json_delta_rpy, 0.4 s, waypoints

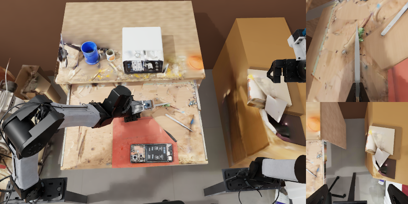R 277 -448 298, 44 -1 -90, -2 -100 0, 95. L 309 2 17, 35 -67 -65, -92 -13 -37, 7. Camera -88 9 885, 44 -5 -90, -6 -100 3

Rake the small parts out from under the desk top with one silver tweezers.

{"right": {"position": {"x": 0.0, "y": 0.1, "z": 0.1}}, "left": {"position": {"x": 6.8, "y": 46.1, "z": 25.7}, "rotation": {"roll": -3.6, "pitch": -0.2, "yaw": 10.6}, "grip": 0.00}}
